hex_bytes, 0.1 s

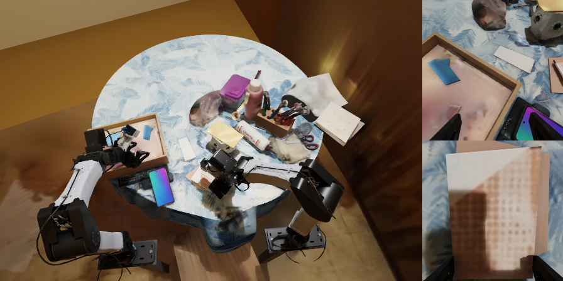R 9 904 367, -31 94 16, 58 5 81, 84. L -301 794 471, 51 63 58, 78 -4 -63, 74. Camera 942, -2 84 54, 100 2 0

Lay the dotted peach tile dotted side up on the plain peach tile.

7F67FF81F7F37F77E389C80080080080080080039A
